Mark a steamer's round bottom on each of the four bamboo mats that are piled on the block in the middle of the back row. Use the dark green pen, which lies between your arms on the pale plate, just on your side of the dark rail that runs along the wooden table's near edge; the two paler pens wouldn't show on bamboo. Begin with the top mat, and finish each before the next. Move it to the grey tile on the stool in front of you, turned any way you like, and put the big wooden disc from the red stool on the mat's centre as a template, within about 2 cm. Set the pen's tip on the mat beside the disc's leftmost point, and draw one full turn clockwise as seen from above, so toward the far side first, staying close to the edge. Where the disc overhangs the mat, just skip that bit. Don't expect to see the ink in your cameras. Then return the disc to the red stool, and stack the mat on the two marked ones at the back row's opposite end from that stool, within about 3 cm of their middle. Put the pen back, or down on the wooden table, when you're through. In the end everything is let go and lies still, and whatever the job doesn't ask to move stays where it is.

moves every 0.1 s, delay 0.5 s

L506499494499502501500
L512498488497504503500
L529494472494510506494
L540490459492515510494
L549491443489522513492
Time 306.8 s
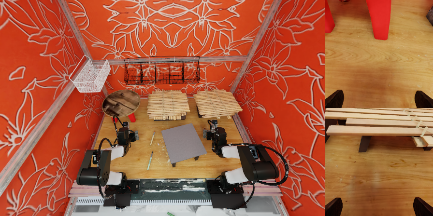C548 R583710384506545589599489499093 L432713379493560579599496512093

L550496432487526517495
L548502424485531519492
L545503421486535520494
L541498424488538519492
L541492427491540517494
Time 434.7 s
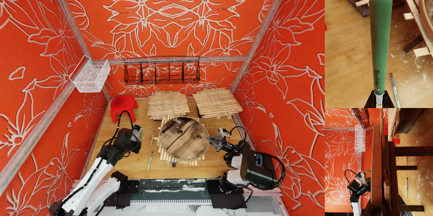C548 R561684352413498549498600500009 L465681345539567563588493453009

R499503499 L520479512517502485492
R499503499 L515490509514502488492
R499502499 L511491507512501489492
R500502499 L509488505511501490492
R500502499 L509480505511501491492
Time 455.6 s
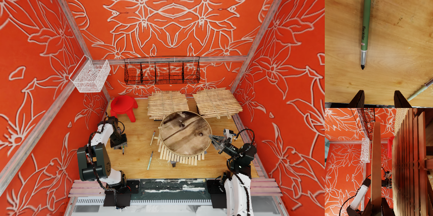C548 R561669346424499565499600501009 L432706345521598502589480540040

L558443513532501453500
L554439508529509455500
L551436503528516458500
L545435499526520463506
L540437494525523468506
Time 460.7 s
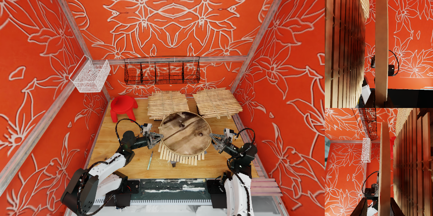C548 R561667346424498565499600502037 L496670345597502526501400503010

R536511506497517502500 L500492499504501498492
R534516513494514504500 L500493499504501499492
R529520518492510507500 L500494499503501499492
R518529527490502508500 L500495499
R512533532491499507500 L500495499
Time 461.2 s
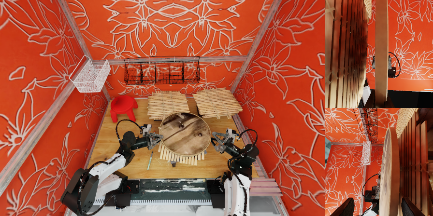C548 R565666346430498571502600505063 L496671345596503527502400504010

R504534535495496504500 L500496499
R499532534500496500500 L500497500
R494526531505496496494 L500497500
R491520528509496494494 L500497501
R488510522513496492495 L500497501
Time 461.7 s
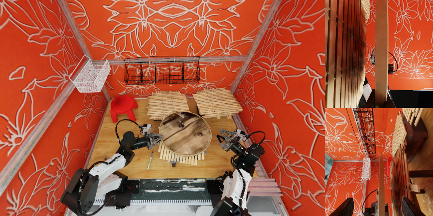C548 R577672355439501579496600496063 L496670345596501527501400502010

R488505520514496493500 L500498501
R487497514513495494500 L500498501
R485495508510494495500 L500498501
R486495502507494497500 L500498501
R487498499503494498500 L500498501
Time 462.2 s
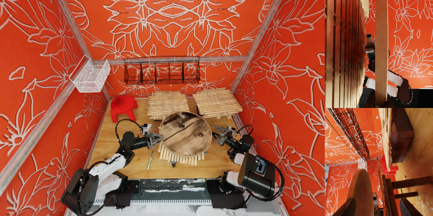C548 R575687368432504573493599488057 L496670344597501526501400501010

R492503498500496500500 L500498501
R494504497 L500498501
R496506497498498501500 L500498501
R496506497497499501500 L500498501
R496506497497499501500
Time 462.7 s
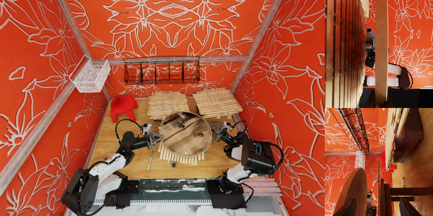C548 R570686372427499568500600501057 L496670344597501526501400501010

R497505497497499501500
R498505497497499501500
R499505497497500501500
R499505498497500501500
R499504498
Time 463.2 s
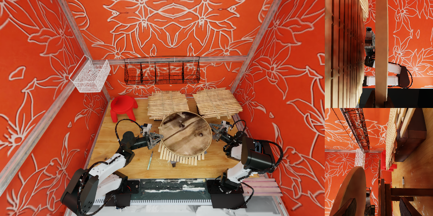C548 R569685373425499566501600503057 L496669345597501526500400500009

R499503498
R500502499
hold
hold
hold
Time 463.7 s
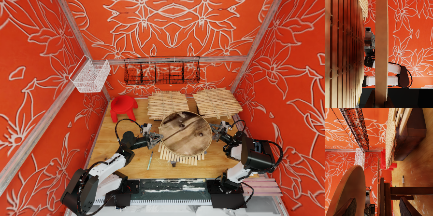C548 R568686372425499566500600501057 L496669345597500526500400500009

R497499500500498500500 L494502505500497500492
R493500499500496500500 L488503509500495500492
R487500499499492500500 L472506520500490500492
R483500500499490500500 L460509526500486500492
R481499502500489500500 L449512531499482500492
R481499503501489500500 L445515531499481500492
